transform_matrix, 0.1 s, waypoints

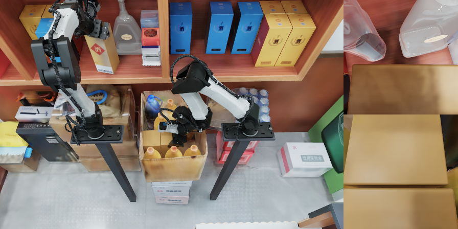R 62 16 -173, -3 64 -77, 100 4 -1, 79. L 378 313 204, 59 -15 -79, -24 -97 0, 94. Camera -482 6 868, 55 0 -84, -2 -100 -1
right matrix: -0.022 0.999 -0.032 0.062 0.768 0.037 0.639 0.016 0.640 -0.011 -0.768 -0.173; gripper: 0.079
left matrix: 0.766 -0.245 0.595 0.378 -0.192 -0.970 -0.151 0.313 0.614 0.001 -0.790 0.204; gripper: 0.094

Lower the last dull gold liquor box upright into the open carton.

right matrix: -0.051 0.998 -0.040 0.061 0.687 0.064 0.724 0.034 0.725 0.009 -0.689 -0.159; gripper: 0.038
left matrix: 0.764 -0.240 0.599 0.378 -0.188 -0.971 -0.149 0.313 0.618 0.001 -0.787 0.204
